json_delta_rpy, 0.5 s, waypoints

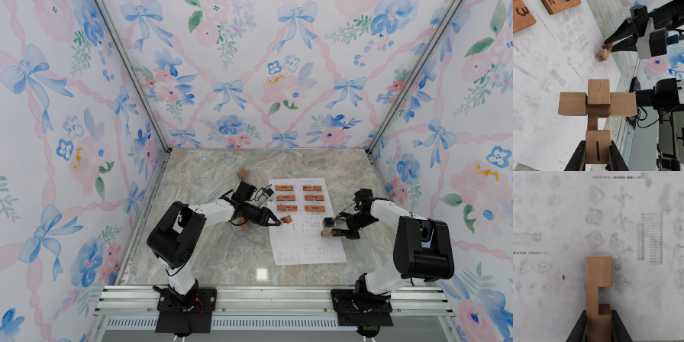R 242 -264 25, 2 42 -91, 100 3 4, 18. L 251 -15 98, -15 -88 -45, -46 -34 82, 18. Camera -123 67 879, 63 0 -78, 0 -100 1

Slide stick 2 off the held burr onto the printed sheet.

{"right": {"position": {"x": -15.7, "y": -1.4, "z": -10.1}, "rotation": {"roll": -1.1, "pitch": 3.5, "yaw": 1.2}, "grip": 0.36}, "left": {"position": {"x": 0.7, "y": -1.6, "z": 6.3}, "rotation": {"roll": -2.1, "pitch": -1.9, "yaw": -1.7}, "grip": 0.05}}
